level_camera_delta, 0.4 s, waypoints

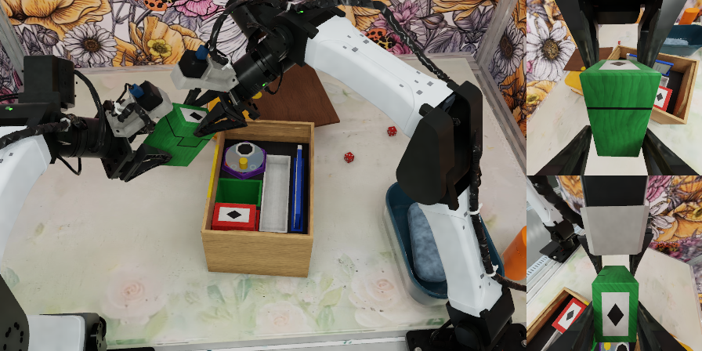R -107 546 539, -78 57 -26, -42 -17 89, 48. L -170 579 518, 67 59 45, 44 18 -88, 60. Camera 813, 0 79 61, 100 0 0

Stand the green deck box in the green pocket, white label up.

R499495499501500502457 L500501500499500500501
